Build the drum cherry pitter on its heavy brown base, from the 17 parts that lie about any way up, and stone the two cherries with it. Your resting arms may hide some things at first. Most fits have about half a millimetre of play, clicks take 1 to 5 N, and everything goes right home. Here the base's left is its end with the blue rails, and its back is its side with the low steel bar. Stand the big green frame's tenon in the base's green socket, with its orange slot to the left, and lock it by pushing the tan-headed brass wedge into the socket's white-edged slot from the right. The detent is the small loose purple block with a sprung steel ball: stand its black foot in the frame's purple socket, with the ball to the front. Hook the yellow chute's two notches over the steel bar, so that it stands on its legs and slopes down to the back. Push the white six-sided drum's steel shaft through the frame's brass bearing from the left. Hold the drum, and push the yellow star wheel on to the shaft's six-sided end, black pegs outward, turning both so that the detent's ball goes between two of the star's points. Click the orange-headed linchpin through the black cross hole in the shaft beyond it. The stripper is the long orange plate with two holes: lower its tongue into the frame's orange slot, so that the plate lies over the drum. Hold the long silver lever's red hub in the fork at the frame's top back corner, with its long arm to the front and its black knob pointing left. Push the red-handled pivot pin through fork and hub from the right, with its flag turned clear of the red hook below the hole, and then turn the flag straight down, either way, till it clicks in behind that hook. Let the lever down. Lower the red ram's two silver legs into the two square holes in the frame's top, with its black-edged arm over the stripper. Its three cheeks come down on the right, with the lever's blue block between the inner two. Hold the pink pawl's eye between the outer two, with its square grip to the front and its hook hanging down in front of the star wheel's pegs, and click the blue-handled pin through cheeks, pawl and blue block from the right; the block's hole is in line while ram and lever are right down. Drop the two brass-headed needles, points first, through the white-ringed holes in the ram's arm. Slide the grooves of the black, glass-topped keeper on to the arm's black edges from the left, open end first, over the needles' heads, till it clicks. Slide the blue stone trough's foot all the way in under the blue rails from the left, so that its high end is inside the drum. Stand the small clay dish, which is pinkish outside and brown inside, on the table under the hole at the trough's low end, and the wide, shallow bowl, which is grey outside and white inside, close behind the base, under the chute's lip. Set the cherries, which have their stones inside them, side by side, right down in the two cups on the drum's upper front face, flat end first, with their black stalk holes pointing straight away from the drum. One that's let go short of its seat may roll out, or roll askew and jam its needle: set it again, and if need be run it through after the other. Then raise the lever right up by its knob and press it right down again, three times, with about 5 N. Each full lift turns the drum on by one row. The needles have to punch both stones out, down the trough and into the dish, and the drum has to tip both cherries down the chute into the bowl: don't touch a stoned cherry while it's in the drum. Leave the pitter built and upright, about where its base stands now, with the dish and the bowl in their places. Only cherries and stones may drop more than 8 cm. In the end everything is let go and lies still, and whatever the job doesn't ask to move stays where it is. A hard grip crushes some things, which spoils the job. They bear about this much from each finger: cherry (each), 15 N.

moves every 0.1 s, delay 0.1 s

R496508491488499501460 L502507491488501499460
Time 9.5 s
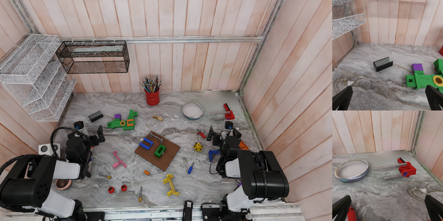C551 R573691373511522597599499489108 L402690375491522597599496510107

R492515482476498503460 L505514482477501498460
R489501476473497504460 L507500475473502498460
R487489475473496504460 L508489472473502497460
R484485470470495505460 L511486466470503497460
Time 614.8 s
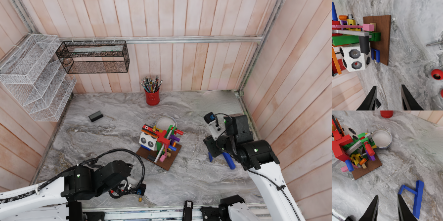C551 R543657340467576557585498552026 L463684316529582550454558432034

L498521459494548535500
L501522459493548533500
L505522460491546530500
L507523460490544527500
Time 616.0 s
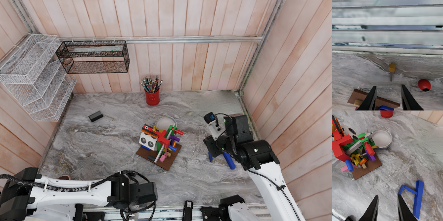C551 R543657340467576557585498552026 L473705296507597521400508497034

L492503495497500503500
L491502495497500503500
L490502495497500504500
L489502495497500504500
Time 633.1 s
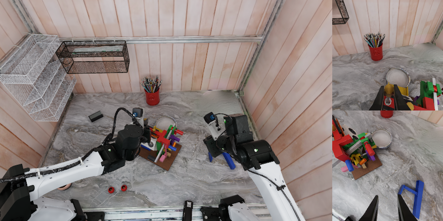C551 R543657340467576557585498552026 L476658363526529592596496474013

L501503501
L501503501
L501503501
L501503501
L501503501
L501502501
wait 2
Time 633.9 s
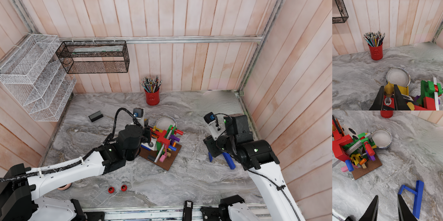C551 R543657340467576557585498552026 L477659364526530592596496474013

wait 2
L500502500
L499504499501500499490
L499507498501500498490
L498509498502500497490
L499510498502500497490
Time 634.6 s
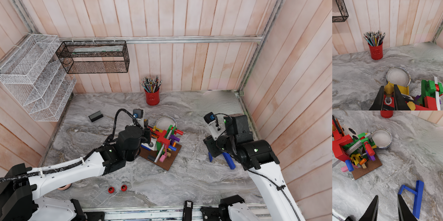C551 R543657340467576557585498552026 L476661363526530592596496474013

L500509499502500497490
L500509500
L501511500
L501510500
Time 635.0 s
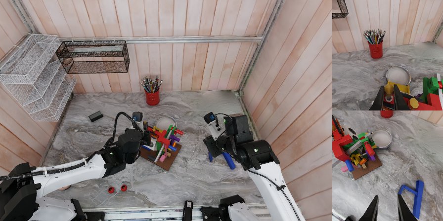C551 R543657340467576557585498552026 L476664363526528592596494474013

L501509500
L500507500
L500507500
L500509500501500499490
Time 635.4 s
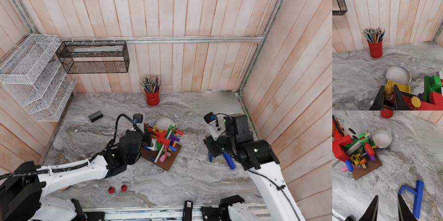C551 R543657340467576557585498552026 L476666363527527592596494474013

L500510500
L499508499
L499503499
hold
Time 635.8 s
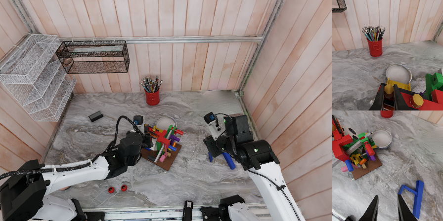C551 R543657340467576557585498552026 L476669363527528592596494474013

hold
hold
hold
hold
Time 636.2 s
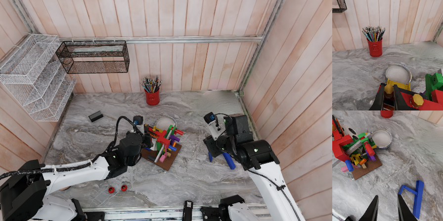C551 R543657340467576557585498552026 L476669363527527593596493474013

hold
hold
L498501499500500501514
L497502499499499502511
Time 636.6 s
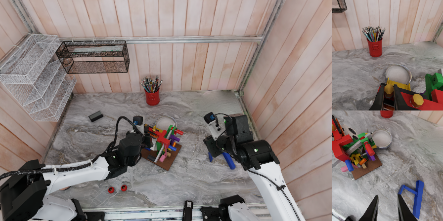C551 R543657340467576557585498552026 L476669363527527593596493474013

L492503489498498502509
L488503479497498503500
L479504470495497503500
L473505465494496504500
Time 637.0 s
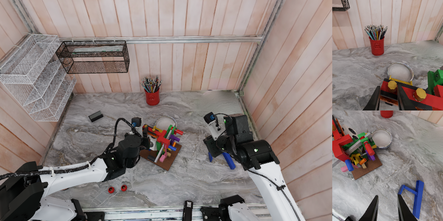C551 R543657340467576557585498552026 L473670359525529593597494476023

L463509478491493504500
L457515490489490504500
L457519499488490504500
L455523505487488505540
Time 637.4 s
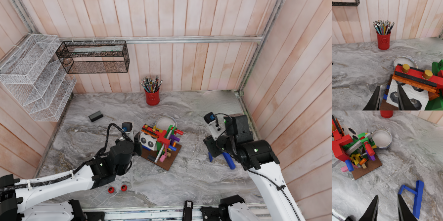C551 R543657340467576557585498552026 L462670355518534592598493484023

L456523508487489504540
L461521509487490502540
L464518512488490501534
L466516515488490499525
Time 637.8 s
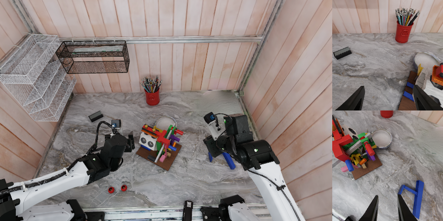C551 R543657340467576557585498552026 L448677359502545589600495500087

L467514518488490499509
L481509513491494499500
L483510514491494498500
L481511517491493498500
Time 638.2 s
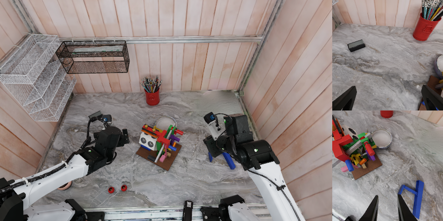C551 R543657340467576557585498552026 L438681364493552585599495511095

L473513524490490497500
L480510518492492498500
L482511518492493497500
L482512520491492497500
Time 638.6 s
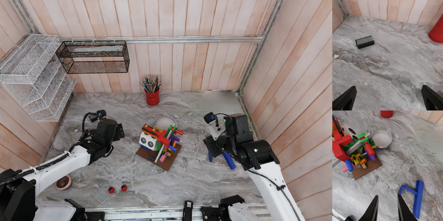C551 R543657340467576557585498552026 L429685370484559579597495523095

L476514526490489497500
L481512520492491498500
L482513518492492497500
L481515519491492497500
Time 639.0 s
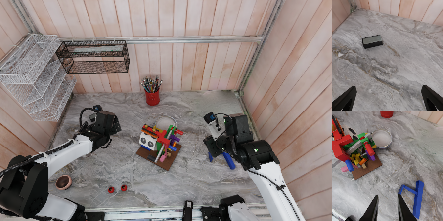C551 R543657340467576557585498552026 L421689378476564573594496535095

L477515524491490497500
L476518526490489497500
L477520524490489496500
L482517519491491497500
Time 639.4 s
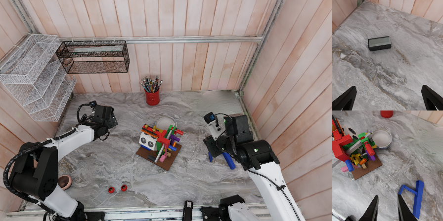C551 R543657340467576557585498552026 L412694387469570565588496547095

L482519518491491497500
L482519518491491497500
L487516514492493497500
L487515513493494497500
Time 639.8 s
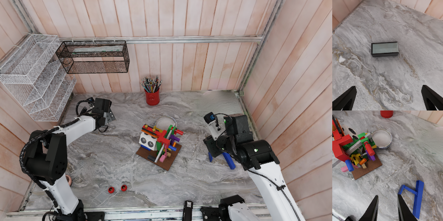C551 R543657340467576557585498552026 L406698395464574557583497555095

L490513511493495497500
L491512514495496497500
L492513511495497498500
L495514506496498499500
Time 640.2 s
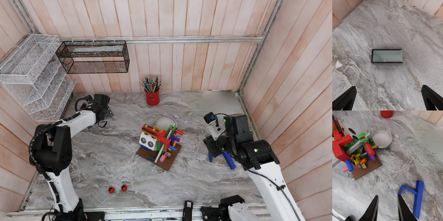C551 R543657340467576557585498552026 L402701400463576554580497560095

L497513505496499499500
L498511505497500499500
L498508507
L497507506
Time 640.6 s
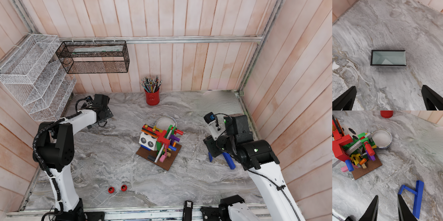C551 R543657340467576557585498552026 L401705401463577552580498560095

L497507506
L497507505
L498506504
L500505503
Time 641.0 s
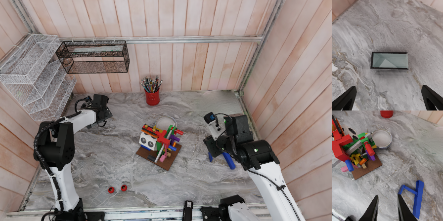C551 R543657340467576557585498552026 L400706402463577552579497561095

L501504502
L501504502
L501504501
L501504501
L501504501
L501504501
L501504501
L501504501
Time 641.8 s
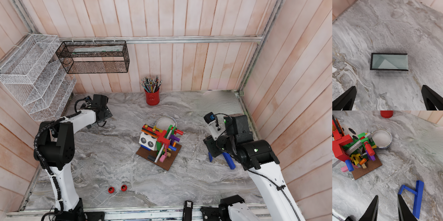C551 R543657340467576557585498552026 L400706402463577552579497561095

L501502500
hold
hold
hold
hold
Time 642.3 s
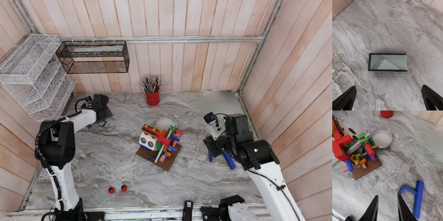C551 R543657340467576557585498552026 L400707403463577552580497560095

hold
hold
hold
hold
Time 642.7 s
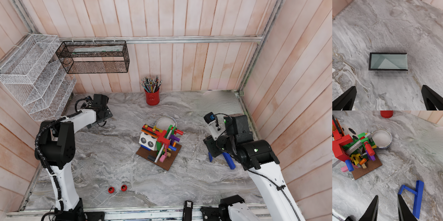C551 R543657340467576557585498552026 L400707402463578551580498560095

hold
hold
L497506506
L495511510501501500500
L493514512
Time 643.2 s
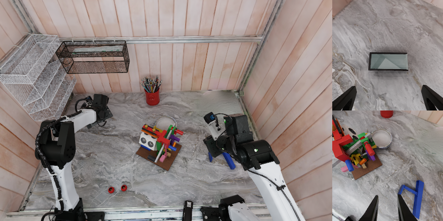C551 R543657340467576557585498552026 L400708403463578551580498560095

L495509509
L496505510
L498501511504501500500
L497501512504501500500
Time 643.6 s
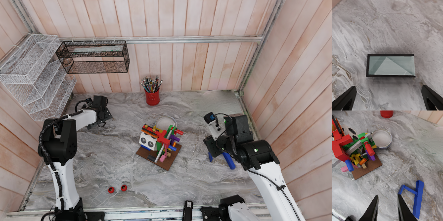C551 R543657340467576557585498552026 L398712404464579550580499560095

L496504510
L497503508
L496502507
L496502507502500500500
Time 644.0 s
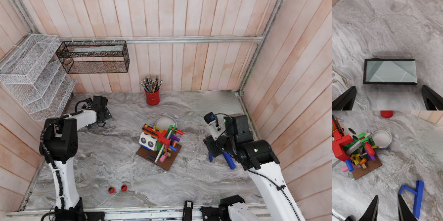C551 R543657340467576557585498552026 L397715406464579550581499559095

L496501507
L497500506
L499499505
L500497504
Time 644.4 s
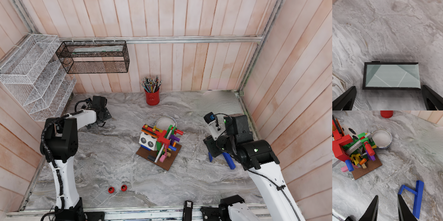C551 R543657340467576557585498552026 L395715406464579550580500559095

L500497504
L500498504
L500498504
L500498504
L500498504
L500498504
L500498503
L500499502
hold
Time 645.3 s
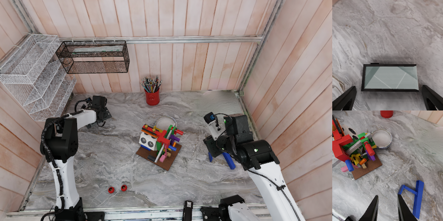C551 R543657340467576557585498552026 L396715407464578551581499559095

hold
hold
hold
L500500500500499500465
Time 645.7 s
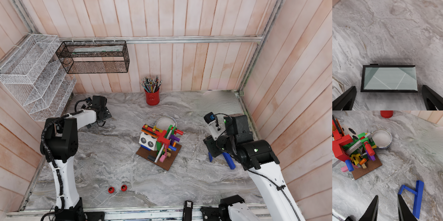C551 R543657340467576557585498552026 L396715408464578551581498559095

L500500499500499500465
L500500499500499500480
L500500499500500500487
L500500499500500500487
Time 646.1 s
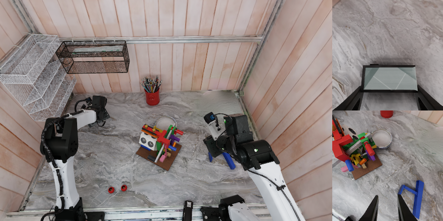C551 R543657340467576557585498552026 L396715408464578551580498559074

L500500499500499500487
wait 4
R499500500505495504500 L501489497499501500490
R498500500510490507500 L502477494497502500490
R497499499514487509500 L511465488496508499490
R493495500516484509500 L521455482496514499490
R490492501513486506500 L537444474497524498490
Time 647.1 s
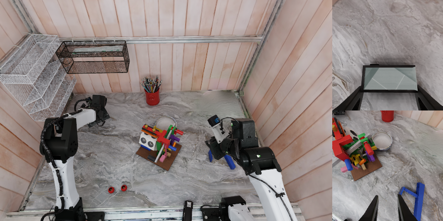C551 R546659339460568561583499556026 L397711406466580549583500556074

R489493502509489504500 L549440468498532498490
R490494501506492502500 L561447461497538498490
R493497501504494501500 L566453459497541498490
R495500501502496501500 L565460456497542498490
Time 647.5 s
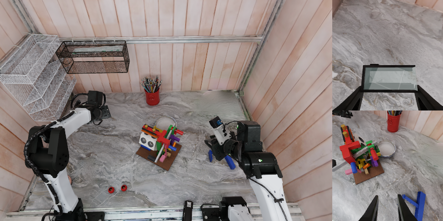C551 R544657339454563563579497561026 L411694397485581557596498529074

R496501501501497501500 L564464455498542498490
R497501500 L562466456500540499490
R497501500 L561467458501537499490
R497501500 L557470460502533499490
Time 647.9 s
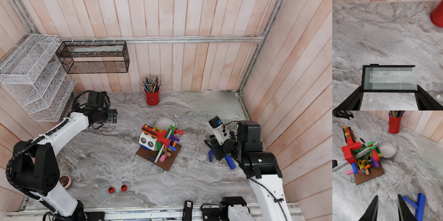C551 R544657340453562563579497562026 L429683387508581558600497491074

R497501500 L552473462502530498490
R497501500 L546477463502526499490
R497501500 L543479466502523499490
R497501499 L539481469502519499490
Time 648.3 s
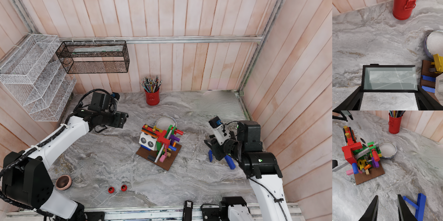C551 R544657340453562563578497562026 L443676378523580556594497466074

R498501500 L535482472502516498490
R498501500 L530484476502511498490
R497501500 L527485479503507498490
R497501500 L524486482503505498490
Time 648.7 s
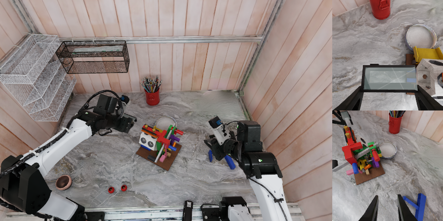C551 R544657339453562563578497562026 L453675372530580552589496454074

R497501499 L520487484503504498490
R498501500 L511488488502501498490
R498501500 L504488492502500498490
R497501500 L501488494503500498490
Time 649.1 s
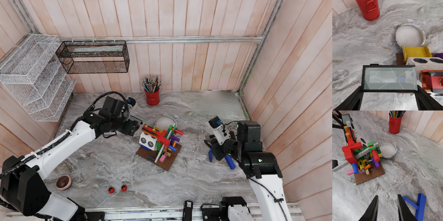C551 R544657339453562563578497562026 L458675370532580551587496451074

R497501500 L501487494503500498490
R497501500 L501487494503500498490
R498501500 L501487494503500498490
R498501500 L501488494503500498490
R498501500 L501488494503500498490
R498501500 L501490495502500498490
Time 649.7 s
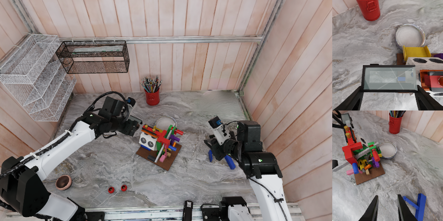C551 R544657339452562563578497562026 L458673369532579552587496452074

R498501500 L501495496
R498501500 L501496496
R498501500 L501496496
R498501500 L501496496
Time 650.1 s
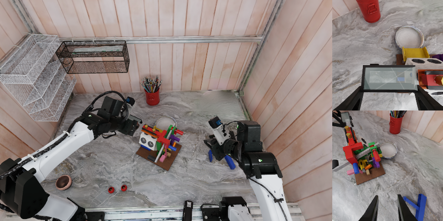C551 R543657339452562562578497563026 L458672369533578553588496452074

L501496496
L501496496
L501497496
L501497497
L500500498
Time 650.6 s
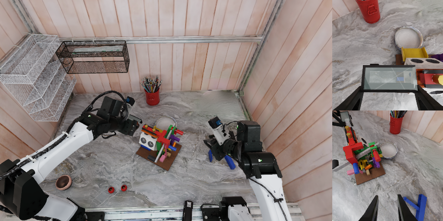C551 R543657339452562562578497563026 L458671369533578553587496452074

L500502499
L500502499
L500502499
L500502499
L500502499
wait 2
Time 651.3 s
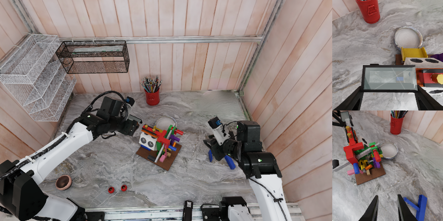C551 R543657340451561562577497563026 L458671369533578553587496452074

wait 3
L503500498
L506500497
L508499496
L507499497
L506499497502499500490
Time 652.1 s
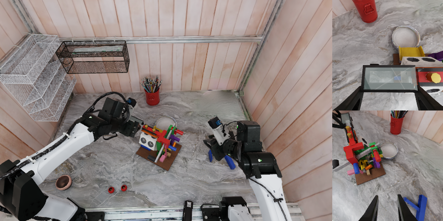C551 R543657340451561562577497563026 L461672367534578552587495450074

L504499498
L502498500
L501496504
L501496504
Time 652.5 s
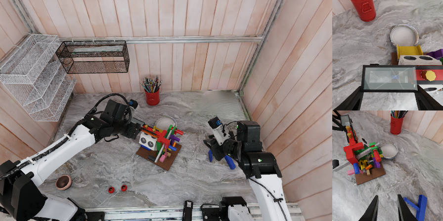C551 R543657340451561562577497563026 L462672365533579552587496451074

L501496504
L501496504
L501496504
L501496504
L501496504
L501497503
L501498502
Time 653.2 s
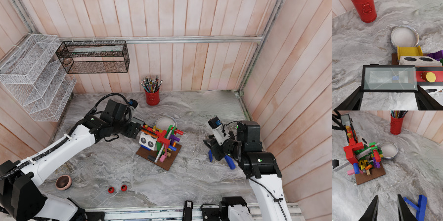C551 R543657340451561562577497563026 L462672366533578553587496451074

L500498501
L500498501
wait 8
L501498501
hold
hold
hold
hold
L501498501
L501498502
L501498502
L501498501
L501498501
L501499501
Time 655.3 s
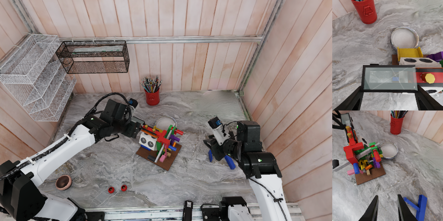C551 R543657340451561562577497563026 L462671366533577554587496451074

L502499500
L503499499
L504499499
L504499499
L504499499
L504499499
